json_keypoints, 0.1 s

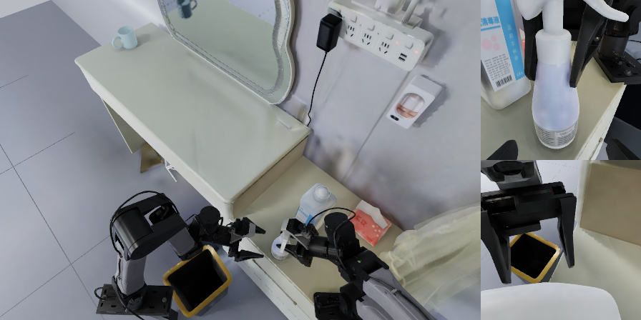R 158 -117 108, 31 81 -51, 93 -36 0, 37. L 157 -53 75, -11 -97 -20, -99 11 1, 72. Camera -117 -2 932, 56 2 -83, 3 -100 0
{"right": {"points": [121.5, -213.3, 168.8, 131.8, -106.4, 108.2, 184.8, -126.7, 108.0]}, "left": {"points": [169.7, 64.3, 98.5, 111.5, -47.8, 75.2, 202.6, -57.4, 73.9]}}

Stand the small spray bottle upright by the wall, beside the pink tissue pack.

{"right": {"points": [121.4, -213.5, 189.2, 134.3, -107.6, 128.7, 182.1, -125.9, 128.5]}, "left": {"points": [169.6, 64.3, 98.6, 111.5, -47.8, 75.2, 202.6, -57.4, 73.9]}}
